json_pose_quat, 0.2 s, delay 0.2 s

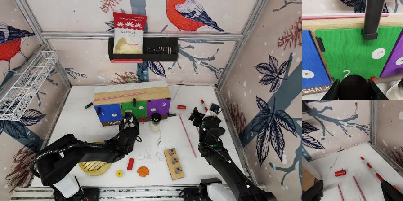R 348 -323 217, 94 -24 -24, -28 -94 -19, 90. L 349 61 157, 98 -1 -20, -1 -100 0, 43. Camera -116 -31 883, 63 -2 -77, -1 -100 2
{"right": {"position": [0.348, -0.323, 0.217], "rotation": [0.015, 0.767, -0.171, 0.618], "gripper": 0.090}, "left": {"position": [0.349, 0.061, 0.157], "rotation": [0.003, 0.774, -0.006, 0.633], "gripper": 0.043}}

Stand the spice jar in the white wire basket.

{"left": {"position": [0.319, 0.092, 0.218], "rotation": [0.016, 0.788, 0.037, 0.614], "gripper": 0.000}}
